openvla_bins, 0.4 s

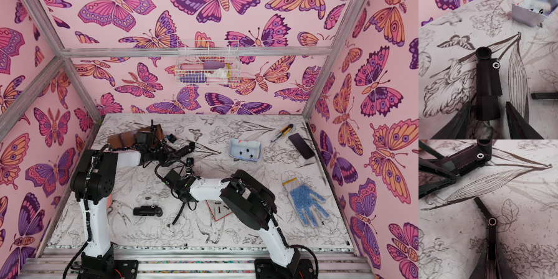R -77 180 969, 4 -9 100, 100 2 -4, 9. L -158 71 1046, 70 4 72, 52 65 -55, 51. Camera 884, -1 -62 -78

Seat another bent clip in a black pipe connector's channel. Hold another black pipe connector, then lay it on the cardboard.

128 128 128 128 128 128 0 128 128 128 128 117 115 144
